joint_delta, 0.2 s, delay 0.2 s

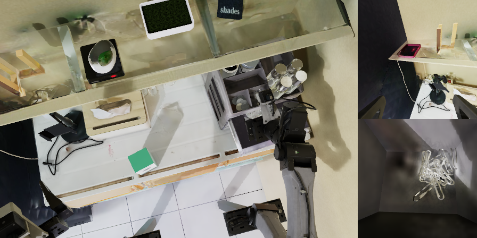R joints -18 69 64 -49 -13 -19, 313 -279 163, 61 5 -79, 8 -100 0, 83. L joints 27 63 120 -69 6 10, 210 310 498, 91 36 -22, 33 -93 -15, 92. Camera 161 15 1096, 21 -5 -98, -24 -97 0

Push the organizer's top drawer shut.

R482487544420504479502
